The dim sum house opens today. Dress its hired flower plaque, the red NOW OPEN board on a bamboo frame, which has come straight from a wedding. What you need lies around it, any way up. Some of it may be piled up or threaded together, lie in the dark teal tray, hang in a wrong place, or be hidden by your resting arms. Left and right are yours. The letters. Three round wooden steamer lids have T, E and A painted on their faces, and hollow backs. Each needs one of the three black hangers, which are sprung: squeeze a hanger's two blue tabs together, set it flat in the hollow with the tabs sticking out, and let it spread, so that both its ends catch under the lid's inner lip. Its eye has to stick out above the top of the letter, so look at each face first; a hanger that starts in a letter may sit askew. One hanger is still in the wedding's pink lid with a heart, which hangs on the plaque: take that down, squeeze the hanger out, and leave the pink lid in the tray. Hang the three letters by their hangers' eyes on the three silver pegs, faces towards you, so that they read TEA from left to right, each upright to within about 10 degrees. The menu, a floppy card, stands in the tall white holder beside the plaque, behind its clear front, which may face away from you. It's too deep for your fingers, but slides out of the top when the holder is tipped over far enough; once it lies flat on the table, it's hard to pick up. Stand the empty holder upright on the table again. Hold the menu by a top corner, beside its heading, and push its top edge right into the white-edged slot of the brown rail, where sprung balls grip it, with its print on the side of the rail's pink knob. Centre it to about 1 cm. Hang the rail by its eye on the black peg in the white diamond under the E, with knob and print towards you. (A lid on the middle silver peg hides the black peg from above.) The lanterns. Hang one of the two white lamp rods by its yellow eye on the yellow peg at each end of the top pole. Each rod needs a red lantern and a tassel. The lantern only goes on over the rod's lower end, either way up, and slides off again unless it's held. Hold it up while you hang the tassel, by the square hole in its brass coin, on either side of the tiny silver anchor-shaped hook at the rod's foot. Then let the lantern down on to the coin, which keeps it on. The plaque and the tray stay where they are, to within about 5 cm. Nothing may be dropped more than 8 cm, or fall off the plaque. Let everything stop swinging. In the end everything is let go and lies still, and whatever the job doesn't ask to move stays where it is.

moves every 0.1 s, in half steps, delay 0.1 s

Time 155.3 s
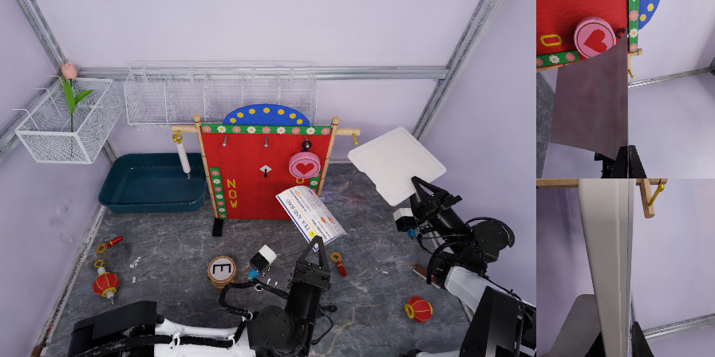C548 R584625363455478587516403483014 L526622324529479593503403477002

hold
hold
hold
hold
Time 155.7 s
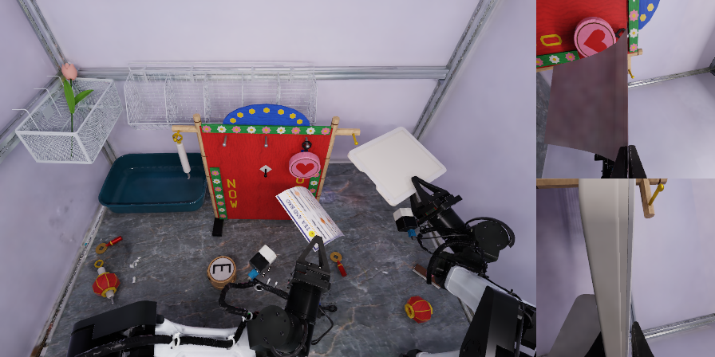C548 R584625363455478587516403483014 L526622324529479593503403477002

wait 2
R510504501497510510490
R523512503495518521490
R537538503484526545490
R544564498472532564490
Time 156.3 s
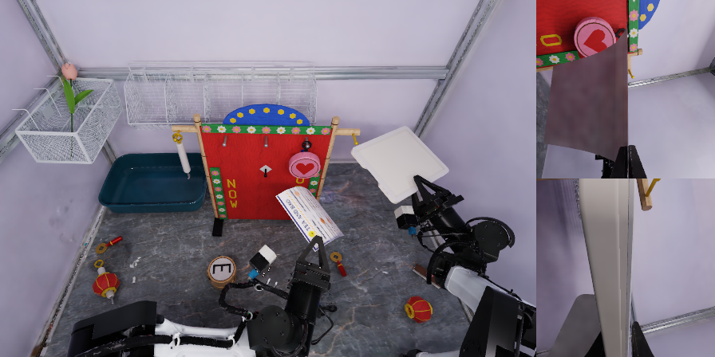C548 R587625364463476590522404484014 L526622324529479593503403477002

R546588494466534579490
R543594492465536585490
R539594491467536587490
R539594489469538587490
